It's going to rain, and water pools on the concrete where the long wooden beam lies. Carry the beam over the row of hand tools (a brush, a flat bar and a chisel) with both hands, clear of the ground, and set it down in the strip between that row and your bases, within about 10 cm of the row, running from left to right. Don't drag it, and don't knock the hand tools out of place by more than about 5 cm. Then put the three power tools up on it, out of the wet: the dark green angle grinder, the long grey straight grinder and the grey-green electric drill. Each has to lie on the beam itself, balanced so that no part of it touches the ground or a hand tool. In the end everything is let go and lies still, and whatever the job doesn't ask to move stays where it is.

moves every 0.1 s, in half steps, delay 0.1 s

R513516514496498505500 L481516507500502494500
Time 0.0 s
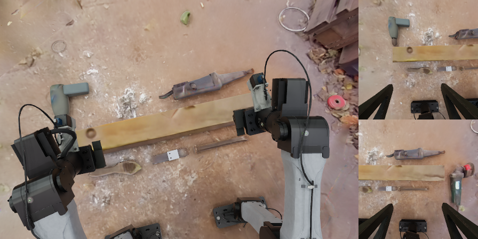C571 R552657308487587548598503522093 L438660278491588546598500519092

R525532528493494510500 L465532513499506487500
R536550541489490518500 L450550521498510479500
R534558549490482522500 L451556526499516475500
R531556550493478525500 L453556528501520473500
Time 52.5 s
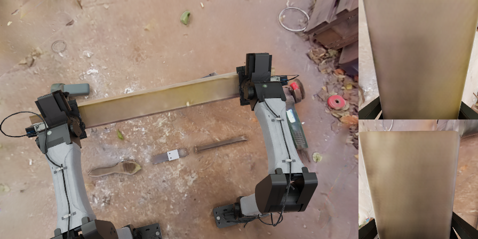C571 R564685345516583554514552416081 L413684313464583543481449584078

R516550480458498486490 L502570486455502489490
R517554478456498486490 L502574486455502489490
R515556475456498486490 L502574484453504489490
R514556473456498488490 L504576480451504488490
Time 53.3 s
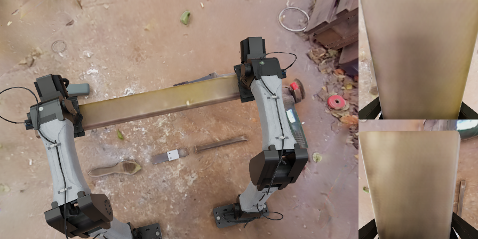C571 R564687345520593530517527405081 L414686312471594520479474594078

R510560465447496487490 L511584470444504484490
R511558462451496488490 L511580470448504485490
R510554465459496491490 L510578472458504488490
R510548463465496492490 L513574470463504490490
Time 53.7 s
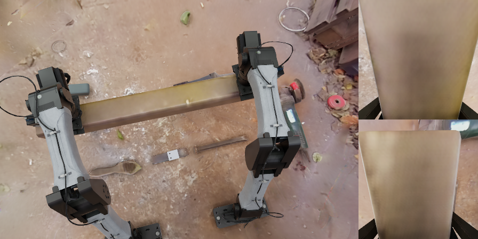C571 R564689346522596519518515403081 L413688313474596509478485596078

R512544458467496491490 L514570466463504492490
R512546456467496491490 L514570466463506492490
R513546454467496493490 L512570466465506492490
R512544458469496491490 L512570466465504492490
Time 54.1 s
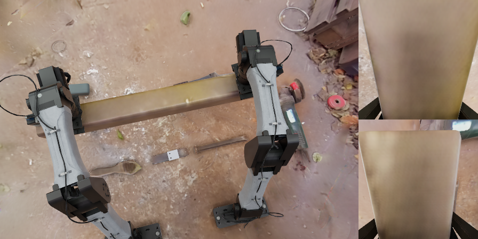C571 R564690346522596518518514403081 L413689313475596508478486596078

R510538463475496493490 L511562470469504493490
R508528471481496495490 L508548477477504493490
R504516478486496498490 L505534481482504497490
R502508486492496500490 L505520483488504499490
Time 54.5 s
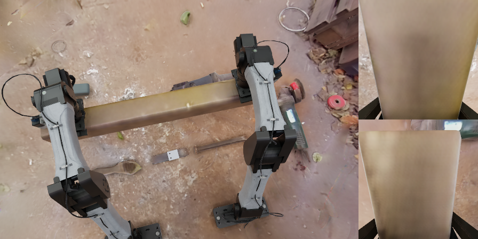C571 R565694343526596508517504402081 L414695311478597498478497598078

R500504492496496501490 L501512488492502500490
R497502497 L500506492494502498490
L501502496
hold
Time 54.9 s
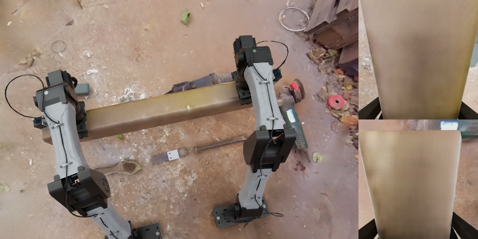C571 R566695342526596505517501402081 L415697310478597495478500598078

hold
R500500485 L503504482
R504502470 L507504469
R512500443 L515504438
R517476426508496502490 L520482421
R512450443513496504490 L515454438512502501490
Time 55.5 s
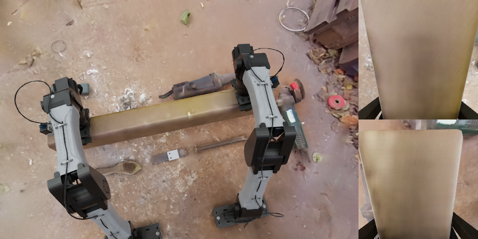C571 R567703338527596499517494402081 L416705306479597488478507597078

R510446443516496502490 L514446437513502504490
R511462441516496502490 L513462433513500504490
R514480429508496500490 L516480419508500500490
R516486419504496501490 L519486412
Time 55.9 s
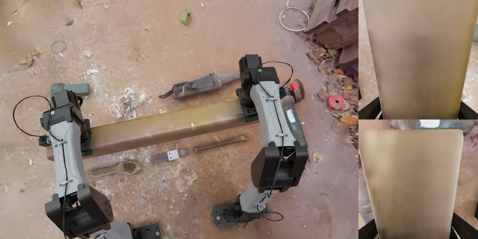C571 R570700325526597502518497402081 L419702293478597491479504598078

R515486423506496502490 L520488414507500498490
R516486430508496502490 L517488424509500498490
R516488430508496502490 L519490424509500498490
R517494426508496502490 L518494422507500498490
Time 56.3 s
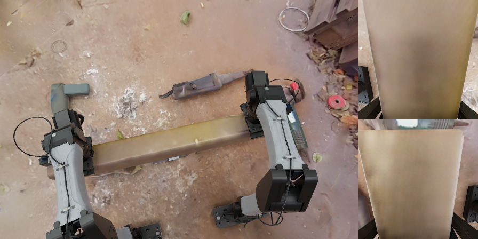C571 R573700311526596501518496402081 L422702279478597489478506597078

R516496430506496502490 L517498424507500498490
R514502429504496501490 L520502422505500497490
R515506432504496501490 L520508422505500497490
R515510433 L519512426
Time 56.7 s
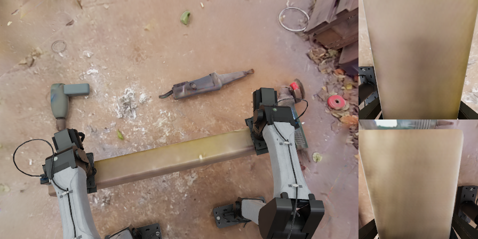C571 R575700299526597502518497402081 L425702267477597490478505598078

R515526440 L518530435
R513544447 L516546442
R511550453 L514552450
R507556469 L512560464
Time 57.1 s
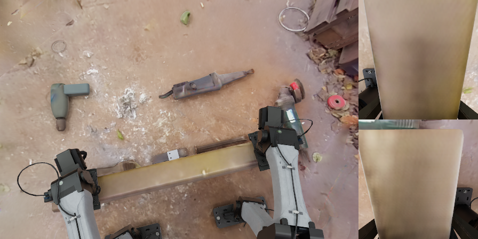C571 R578704288526597504518499402081 L427706255476597492478503598078

R502556484 L510560480
R501556496 L508558492502500494490
R501546496498496499490 L508548494500500494490
R501538496 L508540494500500494490
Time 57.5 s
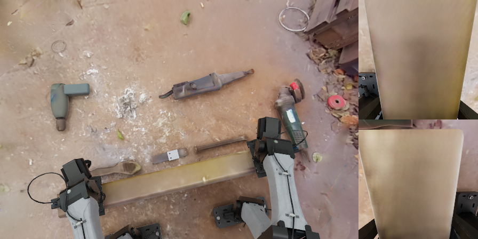C571 R579714283526597504519499402081 L428717250476597492478503598078

R501532498 L508536494500500494490
R501528498 L507532496500500492490
R501526498 L509530496498500491490
R500526500 L509530498498500491490
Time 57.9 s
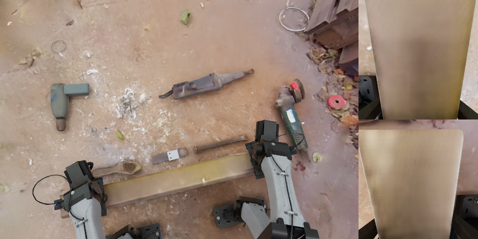C571 R579718282526596505519500402081 L428721249475597492478502598078

R500528500 L509530498498498491490
R500528500494498500490 L509532496498498491490
R500526500494496500490 L509528496498498491490
R500522500494496500490 L510524494496498491490
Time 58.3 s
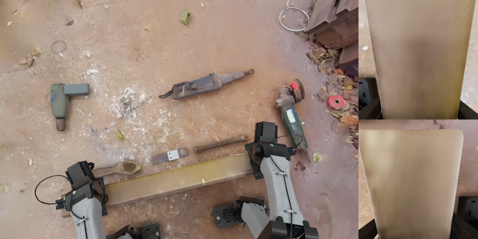C571 R579720282526596505519500402081 L428723250475597493479502598078

R500522500494496500490 L510524494496498491490
R500522500494496500490 L510524494496498491490
R500522500494496500490 L510524494496498491490
R500522500494496500490 L510524494496498491490
R500522500494496500490 L510524494496498491490
R500522500494496500490 L510524494498498491490
R500522500494496500490 L510524494496498491490
R496522501497498503490 L508524500500500494490
R491522502499498504490 L507524506503502497490
R491522502499498504514 L507524504501502496514
R491522502499498504512 L507524504501502496514
R491522502499498504511 L507524504501502496512
